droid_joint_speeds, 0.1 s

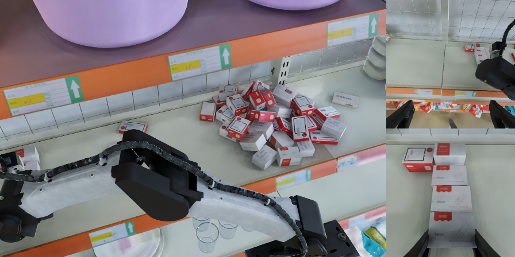R joints 71 153 128 -45 45 61, 300 189 25, 75 1 -66, 1 -100 0, 50. L joints -52 8 52 -89 -42 -37, 109 354 239, 85 0 -53, 2 -100 4, 93. Camera -244 3 737, 64 -22 -73, -33 -94 0

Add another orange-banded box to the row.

[0.00, 0.00, 0.00, 0.00, 0.00, 0.00, 0.59, 0.00, 0.00, 0.00, 0.00, 0.00, 0.00, 0.00]
